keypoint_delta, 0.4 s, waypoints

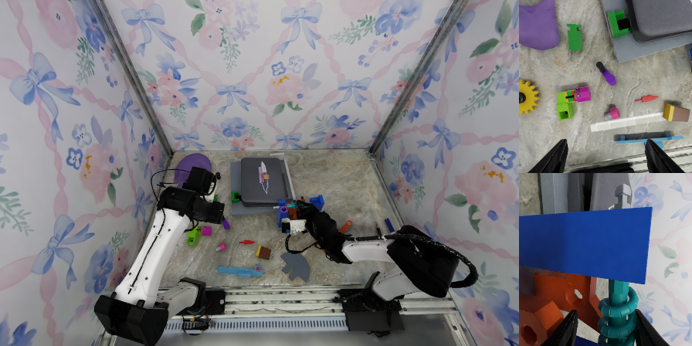R 160 779 434, -36 33 87, -6 -94 33, 52. L -170 668 351, 6 93 36, 99 0 -16, 70. Camera 900, 0 78 62, 100 0 0

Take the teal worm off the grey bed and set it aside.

R498497501498498502501489502 L500500500504499500496499501
